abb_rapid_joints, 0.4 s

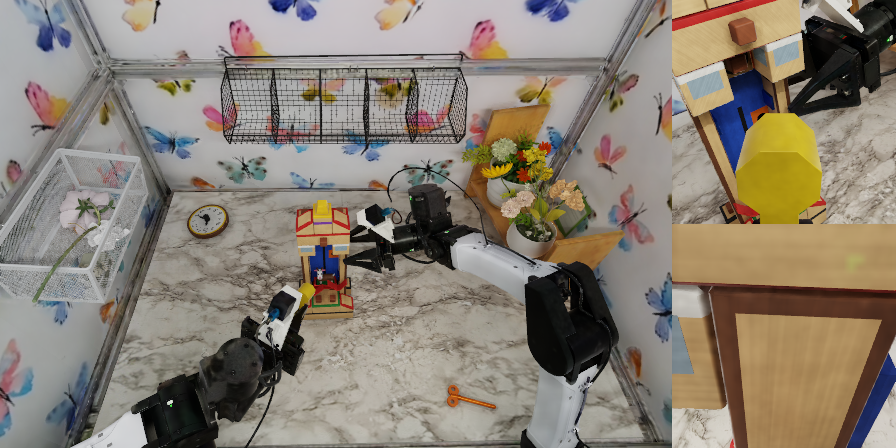R joints 22 111 81 -3 -63 -33, 375 34 206, -3 97 -26, 100 4 4, 54. L joints -62 34 33 -13 -32 -1, 205 123 268, 87 -45 -21, -48 -87 -13, 11. Camera -120 62 867, 65 0 -76, -1 -100 0
T_ROB_R: MoveAbsJ [21.6,111.2,80.7,-3.1,-63.0,-33.1], vmax, fine, tool0;
T_ROB_R: g_MoveTo 54.0;
T_ROB_L: MoveAbsJ [-61.6,34.4,32.5,-12.9,-31.9,-1.3], vmax, fine, tool0;
T_ROB_L: g_MoveTo 11.4;

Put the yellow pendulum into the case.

T_ROB_R: MoveAbsJ [21.6,112.3,80.6,-3.7,-63.1,-32.1], vmax, fine, tool0;
T_ROB_R: g_MoveTo 53.1;
T_ROB_L: MoveAbsJ [-61.6,34.4,32.5,-12.6,-32.0,-1.3], vmax, fine, tool0;
T_ROB_L: g_MoveTo 0.0;
